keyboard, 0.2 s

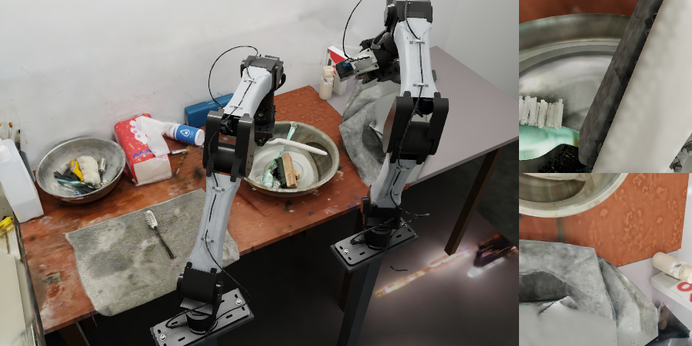R 255 698 1019, -27 87 41, -37 -48 79, 21. L 5 891 1002, -2 99 11, 10 -10 99, 10. Camera 1007, 0 71 70, 100 0 0

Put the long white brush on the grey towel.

L> w1 x4
